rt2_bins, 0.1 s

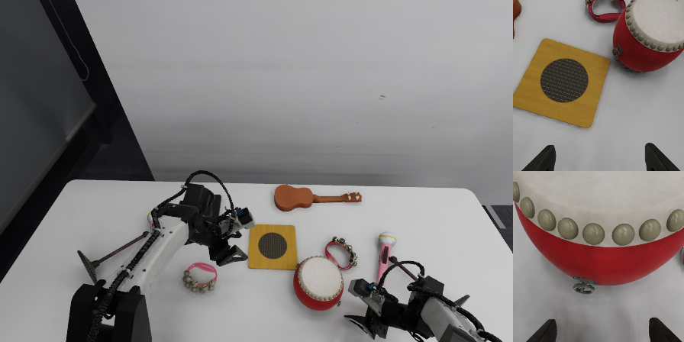R 177 -218 47, 35 65 -67, 88 -48 -1, 70. L 289 96 159, 10 -68 -72, -95 -28 14, 71. Camera -50 38 840, 67 2 -74, 3 -100 0

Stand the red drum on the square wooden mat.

0 128 127 129 128 127 127 66 128 119 121 125 126 114 65
